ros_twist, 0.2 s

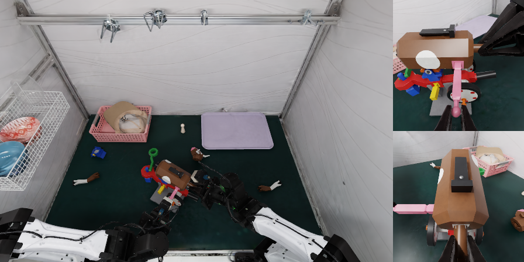R 224 -53 168, 47 80 -37, 87 -49 5, 16. L 151 44 165, 88 -33 -35, -43 -87 -24, 10. Camera -125 -61 900, 65 -1 -76, -1 -100 0

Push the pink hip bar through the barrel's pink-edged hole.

right_twist: {linear: {x: 0.000, y: 0.000, z: 0.000}, angular: {x: 0.00, y: 0.00, z: 0.00}}
right_gripper: {position: 0.000}
left_twist: {linear: {x: 0.050, y: -0.022, z: 0.001}, angular: {x: -0.01, y: 0.00, z: 0.02}}
left_gripper: {position: 0.006}
